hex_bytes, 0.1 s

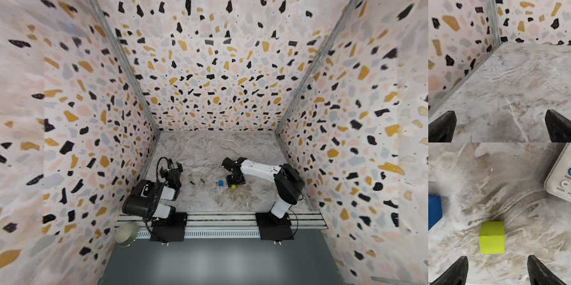R 139 821 338, 2 100 -3, 98 -1 20, 64. L -306 760 449, -47 21 86, 88 13 45, 94. Camera 877, 0 75 66, 100 0 0

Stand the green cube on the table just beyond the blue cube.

7FD8048448008008004E7800800800800800800000
